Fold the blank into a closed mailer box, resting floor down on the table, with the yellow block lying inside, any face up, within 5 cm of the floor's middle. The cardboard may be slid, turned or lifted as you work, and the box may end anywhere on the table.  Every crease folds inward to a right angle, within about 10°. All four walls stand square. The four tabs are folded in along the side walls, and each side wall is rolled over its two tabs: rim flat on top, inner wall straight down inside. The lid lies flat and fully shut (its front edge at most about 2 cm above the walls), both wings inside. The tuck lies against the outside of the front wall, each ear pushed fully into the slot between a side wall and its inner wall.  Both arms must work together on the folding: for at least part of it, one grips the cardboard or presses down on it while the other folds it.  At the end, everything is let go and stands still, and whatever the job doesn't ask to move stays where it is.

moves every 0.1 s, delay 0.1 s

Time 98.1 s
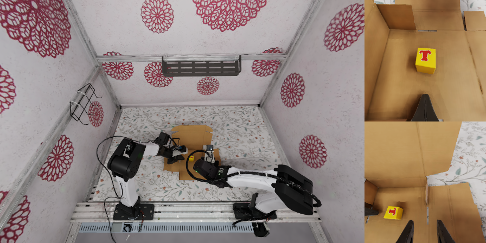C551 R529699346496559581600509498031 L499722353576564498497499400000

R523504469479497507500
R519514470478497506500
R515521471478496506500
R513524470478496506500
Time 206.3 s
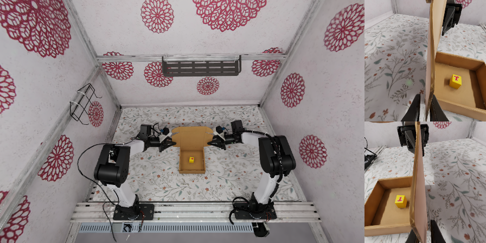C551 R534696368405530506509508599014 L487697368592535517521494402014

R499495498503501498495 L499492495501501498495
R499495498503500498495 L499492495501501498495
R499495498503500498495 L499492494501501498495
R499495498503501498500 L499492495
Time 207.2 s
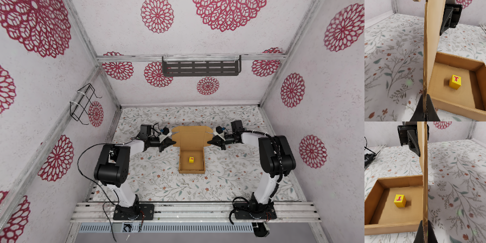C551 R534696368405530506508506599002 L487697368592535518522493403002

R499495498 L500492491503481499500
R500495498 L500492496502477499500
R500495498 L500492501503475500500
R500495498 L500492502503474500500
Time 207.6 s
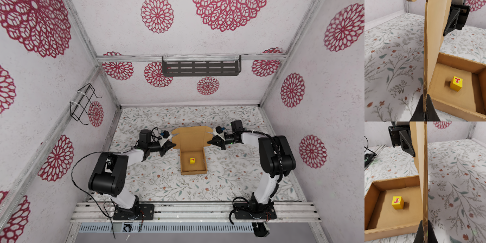C551 R534696368405531506508507599002 L488696365588536533537493408002

R500495498 L500492502503473500500
R499495498 L500492501504473500500
R499495498 L500492501504474500500
R499495497 L499492501504474500500
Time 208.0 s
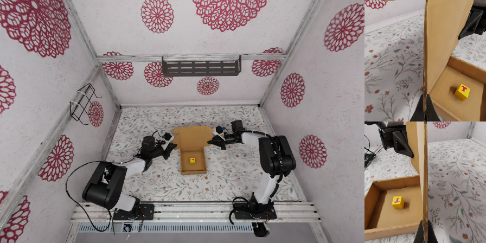C551 R534696368405531506509507599002 L489696364576538553560493420002

R499495497 L499492501504474500500
R499495497 L498493500505474500500
R499495498 L498493500505474501500
R498495497 L497493500505474501500
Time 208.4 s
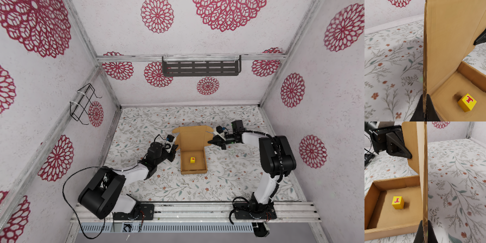C551 R535696368405531507510506599002 L490696363559539570578495437002

R498495497 L497493500504474501500
R498495496 L496493500504475501500
R498495496 L497493501504474501500
R498495495 L497493503504474502500
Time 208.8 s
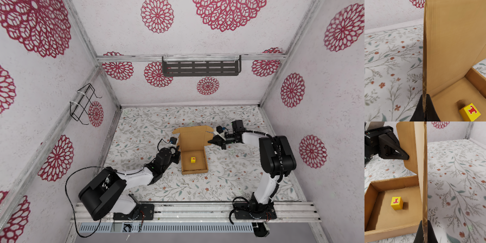C551 R535696369405531508510505599002 L492696362541539583590497457002

R498495495 L497493504503473502500
R498495495 L497493503503474502500
R498496495 L497493503503474502500
R498496495 L497493502503474502500
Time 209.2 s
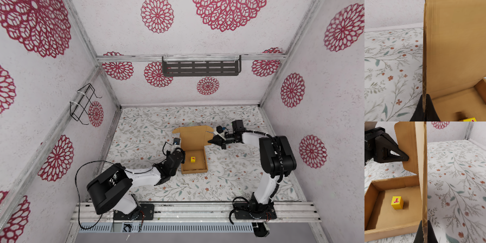C551 R535696369405531508510504599002 L493696362519539590598499480002

R498496495 L498494502503473502500
R498496494 L498494501503473502500
R498497494 L496494500502481502500
R497497494 L493495498502489502500
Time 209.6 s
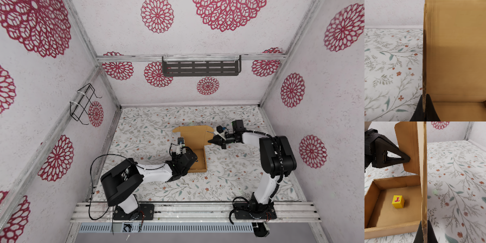C551 R535695369405531508510503599002 L495696364495538592600501505002

R497497494 L492495497502494501500
R497497494 L492496498502496501500
R498497494 L493496499502496502500
R498497494 L493495500502497502500
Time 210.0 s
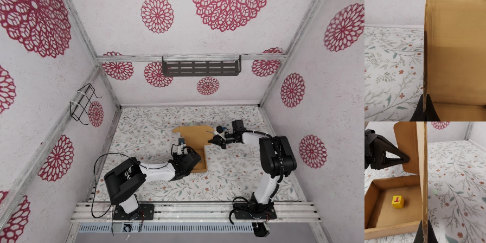C551 R535695369405531508510503599002 L495695363491538592600501509002

R498497494 L493495500502497502500
R498497494 L493495500502497502500
R498497494 L493495500502497502500
R498497494 L493495500502497502500
R498498494 L493495500502497502500
R498498495 L493495500502497502500
R498498495 L493495500502497502500
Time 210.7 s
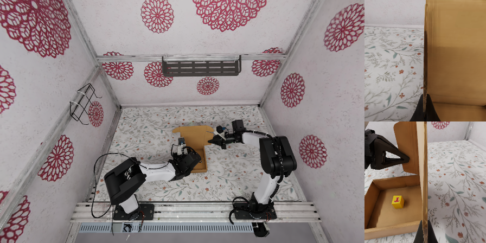C551 R535695369405531508510503599002 L495695363491538592600501509002

R498498495 L493496501502497502500
R498498495 L494496501502497502500
R499498495 L495496501502498502500
R499498496 L495496500
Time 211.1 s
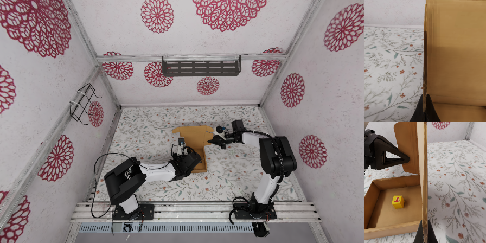C551 R535695369405531508510503599002 L495695363490537592599501510002

R499498496 L495497501
R499498496 L496497501
R499499496 L496497501
R499499496 L496497500
R499498496 L496497500
R499498496 L496497500
R499498496 L495497501
R499499496 L495497501
R499499496 L496497501
R500499496 L496497500
R500499496 L496497500501499501528
R500499496 L496497500501499501528
R499498497 L498498500500500500517
R499496498
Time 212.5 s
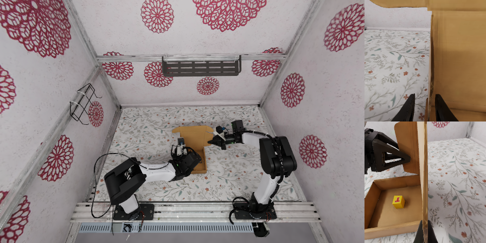C551 R535696368406532508510507599002 L493694363487535593599503513029

R499496499 L503500500
R499496499 L504500500499502498500
R499496500 L504495486499505498500
R499496500 L505490472499508498500
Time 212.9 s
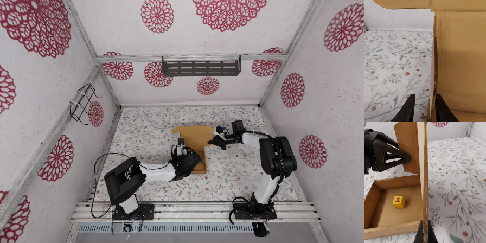C551 R535696368406532508510508599002 L492694362486535593599504514029

R499496500 L504485460499510497500
R499496500 L502491469498508497500
R499496500 L493493483497509498510
R499496500 L487494494497512500510
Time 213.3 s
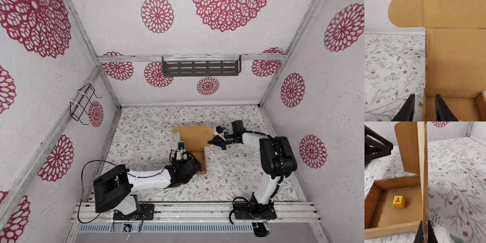C551 R535696368406532508510508599002 L495687353495533594600501505032

R499497500 L484489496497517500506
R499498500 L490480499498521497500
L497478499498524497500
L500480498498525498500
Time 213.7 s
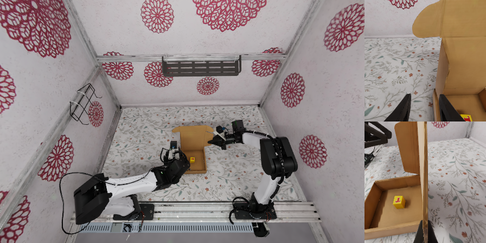C551 R535695368406532508510507599002 L486681352503533594600501496039

L502483497498527499500
L502484495498527499500
L502486494498528500500
L503487492497529501500
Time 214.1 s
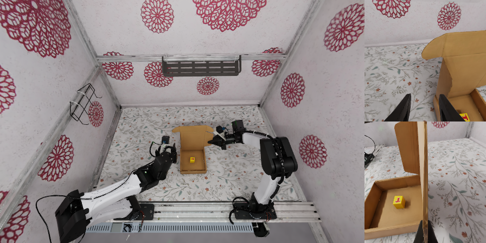C551 R535695368406532508510507599002 L482671353519531593598498480039

L504488491497530502500
L506486490497531501500
L508480489499531499500
L509473488500532497500
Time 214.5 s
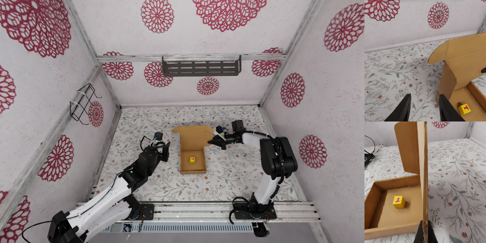C551 R534695367405532508510506599002 L476667354534534588594499465039

L514479492501533497500
L518488497501534497500
L522496501501535497500
L522497502501535496500
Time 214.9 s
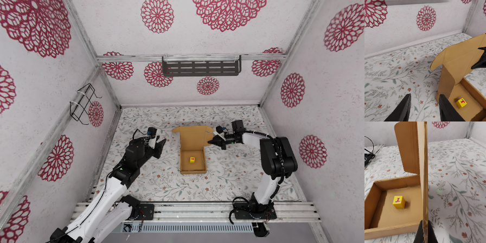C551 R534695368405532508510506599002 L472663355549535580586498449039

L522492503503535494500
L521485503506534493500
L520478503509534492500
L518478504510533492500
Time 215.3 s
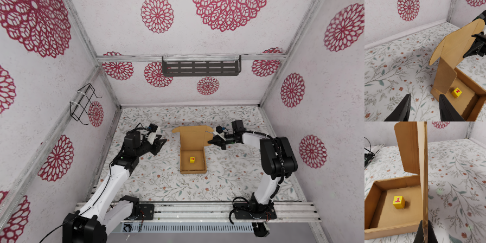C551 R534695368405532508510506599002 L474668360565540565573492432039

L516481503509532492500
L514482501509529493500
L513482498509526493500
L511485496507524493500
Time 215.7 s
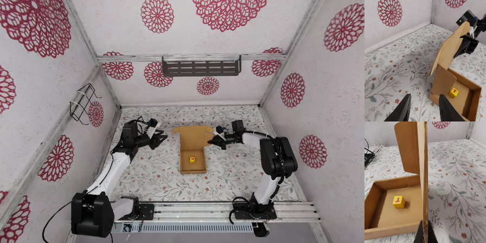C551 R534695368405531508510506599002 L475667365578537551557492419039

L509488495505522493500
L508490497504521493500
L507491495503519494500
L507490493503516494500
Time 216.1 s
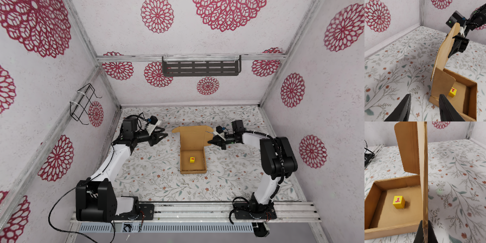C551 R534695368405531508510506599002 L476666367584535541546493411039

L506490490503513494500
L505490490503510493500
L505490491502509493500
L504490493502508493500
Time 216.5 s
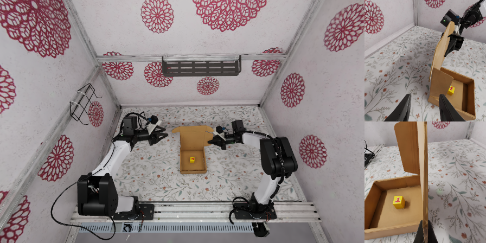C551 R534695368405531508510506599002 L477666367586535536540494409039

L504490493502507493500
L504490493502507493500
L504490493502507493500
L504490493502507493500
L504490493502507493500
L504490493502507493500
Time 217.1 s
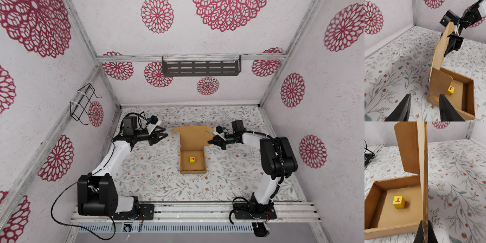C551 R534695368405531508510506599002 L477666366587535536540494408039

L504491494502507494500
L504493494501506495500
L504495495501505496500
L503496496501504497500
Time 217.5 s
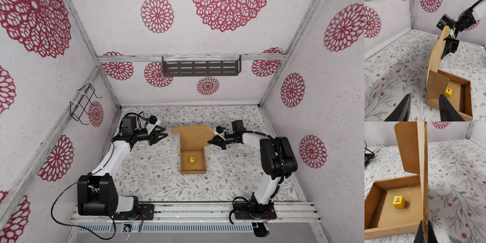C551 R534695368405531508510506599002 L477665366589531533537493407039

L503497497501503497500
L502497497500503498500
L502498497500503498500
L502498497500503498500
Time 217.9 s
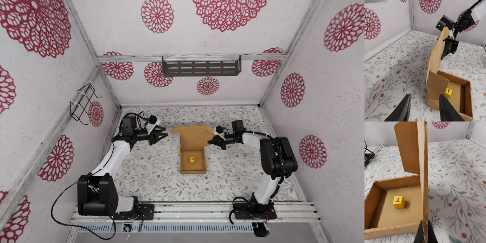C551 R534695368405531508510506599002 L477664366589531533537494407039

L502498497500503498500
L502498497500503498500
L502498497500503498500
L502498497500503498500
L502498497500503498500
L502498498
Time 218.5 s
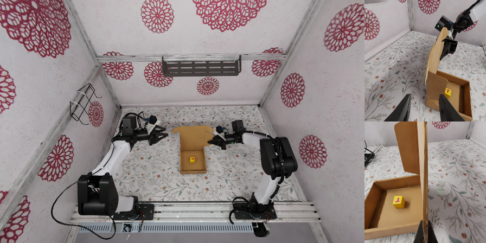C551 R534695368405531508510506599002 L477664365590530532535494407039

L501498498
hold
hold
hold
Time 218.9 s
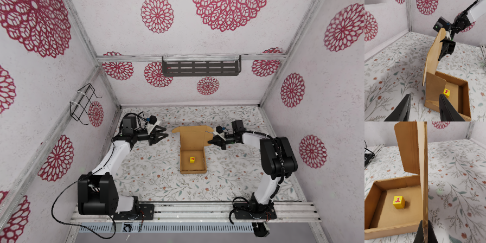C551 R534695368405531508510506599002 L478664365591529531534494406039

L511502504500500500495
L522505508500501500495
L530509512501500500492
L535511515501500500495
L523509513
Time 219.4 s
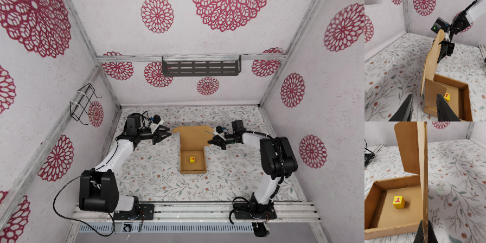C551 R534695368405531508510506599002 L484665366592528528531494405032

L511507509500496500500
L503504506500496501495
L501504503500497501495
L501505502499497501492
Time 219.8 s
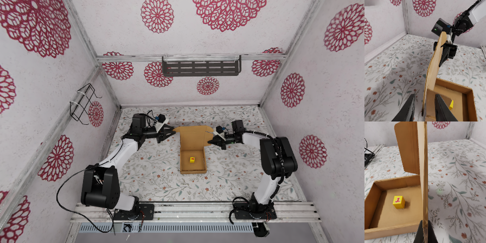C551 R534695368405531508510506599002 L488666369592528529531495405027

L501505501499498501492
L501505501499498501492
L501505501499498501492
L501505501499498501492
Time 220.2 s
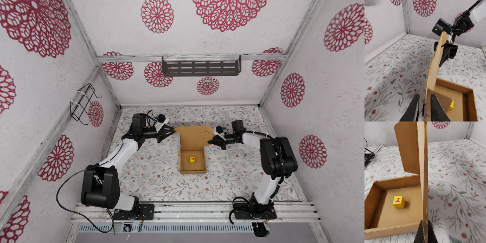C551 R534695368405531508510506599002 L488666369592528529531495405016

L501505501499498501494
L501505501499498501495
L501504500499499500495
L501503499499499500495
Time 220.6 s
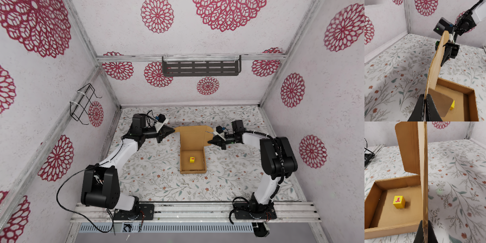C551 R534695368405531508510506599002 L487666369591528530533495406004

L501502499
L501502499
L501502499
R500500498500507499500 L501502499500500500506
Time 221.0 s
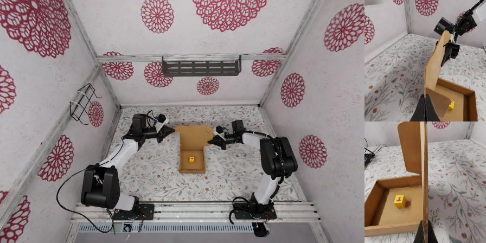C551 R534695368405531508510506599002 L488666369591528531533495406002

R500500497500514499500 L501502499
R499499496501520498500 L500502498
R498496504502524498500 L500499500
R499495511503528497500
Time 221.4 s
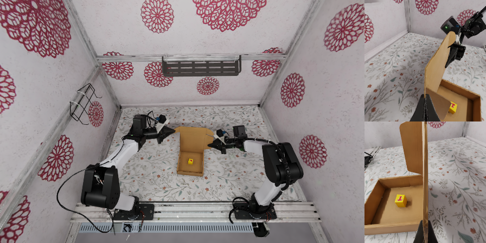C551 R534696362406532515519508598002 L488667369591529531533494406002

R499495514503530497500
R499495515504531497500 L500498499
R500495516504532497500 L501497499
R501495516504532497500 L502497498
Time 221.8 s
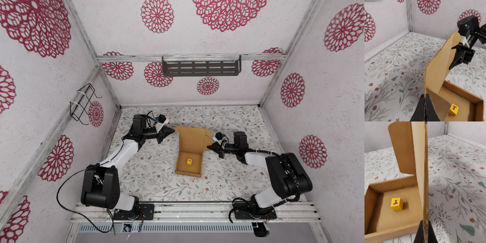C551 R533695360412534535540509591002 L487668370590529532535494407002

R502496515504533497500 L503498497
R502496514504533497500 L503497496
R503496513505532497500 L504497495501503499500
R503496512505532497500 L505497494501503499500
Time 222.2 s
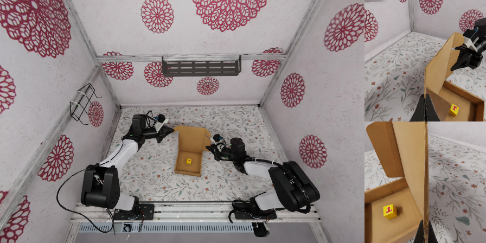C551 R531695360425536555561508579002 L486668371590529533537494407002

R504496511505532497500 L506497494501504499500
R504496510505531497500 L506498493501504499500
R504496508505531497500 L506498493501504499500
R504495507505530497500 L506498492500505499500
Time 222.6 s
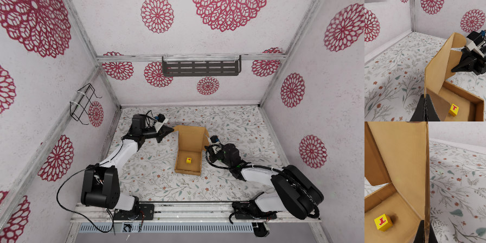C551 R529696361443538573580505560002 L486668371589529535538495408002

R505496506505530497500 L507498491500505499500
R505495507504530497500 L507498491500505499500
R505495508504531497500 L507498491500505499500
R504495509503531497500 L507498491500505499500
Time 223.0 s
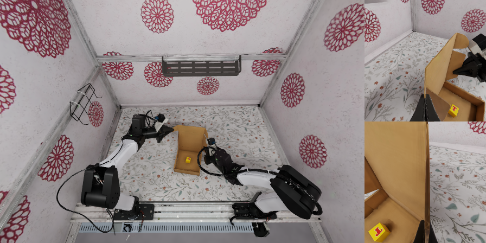C551 R528696360462538585592503540002 L486667372589529535538495408002

R504495508503531497500 L507498491500505499500
R504495507503530497500 L507498491499505499500
R504495505504530496500 L507498491499505499500
R503495504504530496500 L507498491499505499500
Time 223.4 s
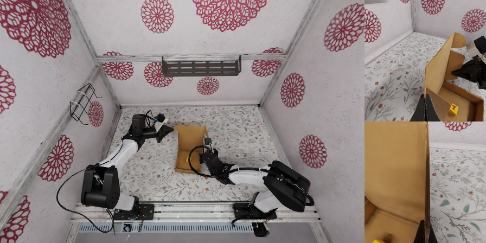C551 R527695361486539591599501515002 L486667372589529535538496408002

R503495503504529496500 L507498491499505499500
R504495502504522497500 L507498491499505499500
R505495501504514497500 L506499491499505499500
R505495500504508497500 L505499492499504499500
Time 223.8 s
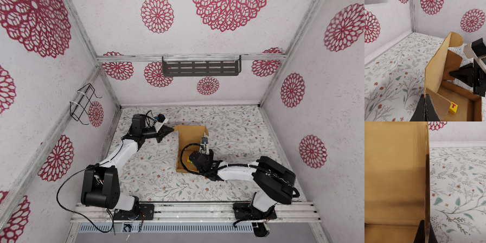C551 R526695362508539592600499492002 L486667371589529534537496407002

R502495500504505498500 L503499495
R500495500504503498500 L501499498
R499495500504503498500
R498495500504502498500
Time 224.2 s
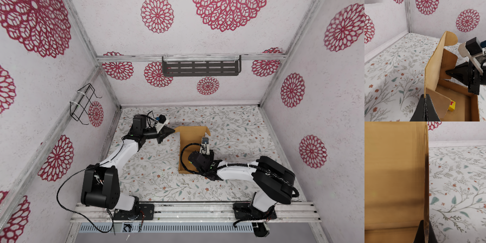C551 R528695362511539592599499489002 L488667369591529531534495406002

R498495500504502498500
R498495501504502498500
R498495501504502498500
R498495500504502498500
R498495500504502498500
R498495501504502498500
R498495501504502498528
R498495500504502498528
R499494501504503498517 L498498502
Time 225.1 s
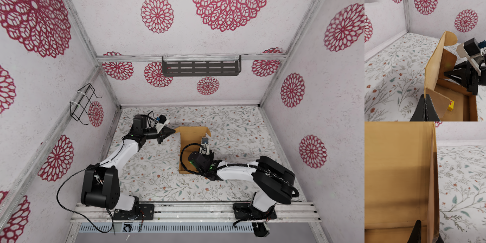C551 R527696361510539591599499490020 L489667368591529529532494405002

R502493503505504497500 L494498506501497500500
R504493504505505497500 L494498506501497500500
R504494504505505497500 L494498506501497500500
R507481483503500497500 L494498506502497500500
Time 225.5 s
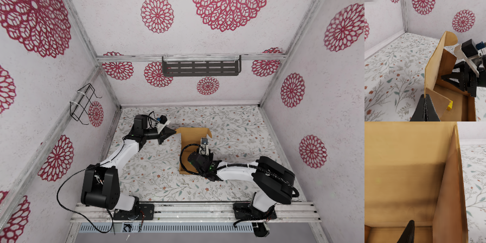C551 R526696361509540591600499491029 L489667368592529528531493405002

R510468461500495498500 L494498506502497500500
R516461464501491498511 L494498506502497500500
R524463479503490499511 L494498507502497501500
R530478496504491495506 L494498507502497501500
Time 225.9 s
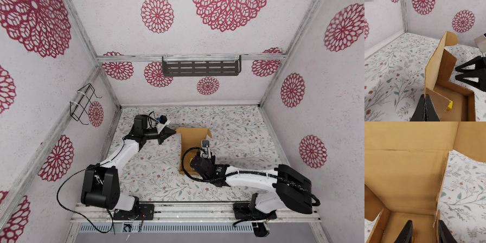C551 R524685351495540591600505503036 L489667367592529528531493405002

R528486502504489492500 L495498506502497501500
R521480503506487494500 L495498506502497501500
R517473504507486497500 L495498506502497501500
R516471504507486498500 L495498506502497501500
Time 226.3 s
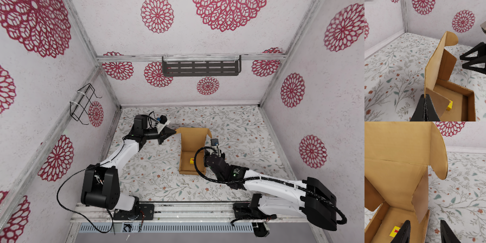C551 R532680350483540590598503517039 L489667367592529528531493405002

R516473504507485498500 L495498506502497501500
R515476503506485497500 L496498505502498501500
R515479501505484496500 L496498505502498501500
R514481500504484496500 L496498505502498501500
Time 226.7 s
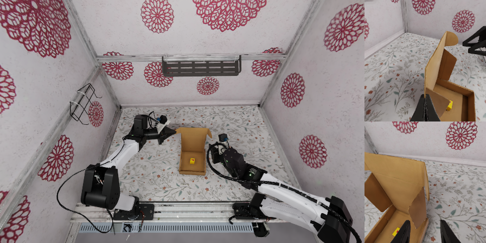C551 R537669350467534588594506533039 L489667367592529528531493405002

R514482499504483496500 L496498505502498500500
R512479499504483496500 L496498505502498500500
R510475499504482497500 L497498505
R505480504504481498500 L498498504
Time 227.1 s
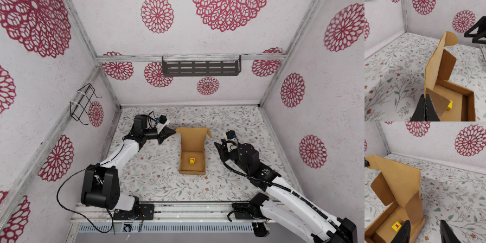C551 R543664350453532582588505548039 L489667368592529528531493405002

R501488509504480499500 L498498504
R497497512503480499500 L498498504
R495498514503479499500 L498498504
R495494516505479500500 L498498504
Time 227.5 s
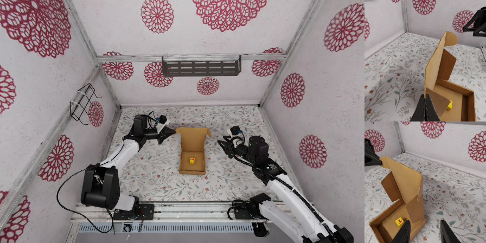C551 R545662352438533572577506563039 L489667368592529528531493405002

R497487517508480501500 L498498504
R497486517509480501500 L498498504
R498486517510480501500 L498498504
R499489518509481501500 L499499503
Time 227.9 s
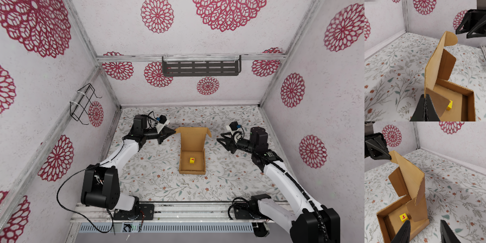C551 R544664357424533556562510578039 L489667368591529529532493405002

R500493518508481500500 L500499502
R501495517507482500500
R502498517506482500500
R502501511504488499500
